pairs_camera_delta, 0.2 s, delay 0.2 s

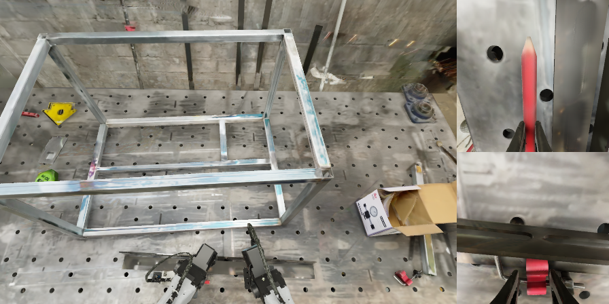R 100 434 881, -1 33 94, 100 -7 4, 33. L -147 452 869, -24 46 85, 6 -87 49, 12. Camera 983, 2 -49 -87

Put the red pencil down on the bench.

R: position x=+0 y=+0 z=+11 rotation rx=+0.6 ry=+0.1 rz=-0.1 grip=+1 | L: position x=+3 y=+5 z=+4 rotation rx=-0.2 ry=+0.1 rz=-0.1 grip=-6
